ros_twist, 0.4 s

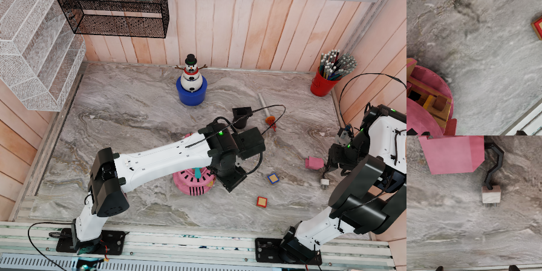R 228 -449 122, -13 8 -99, -18 -98 -5, 47. L 181 -101 144, 7 -15 -99, -74 -67 5, 60. Camera -91 -30 853, 50 1 -86, 4 -100 2

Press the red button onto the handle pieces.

right_twist: {linear: {x: 0.002, y: 0.003, z: 0.000}, angular: {x: 0.01, y: 0.01, z: 0.00}}
right_gripper: {position: 0.047}
left_twist: {linear: {x: -0.037, y: -0.125, z: -0.061}, angular: {x: -0.21, y: -0.14, z: -1.41}}
left_gripper: {position: 0.060}
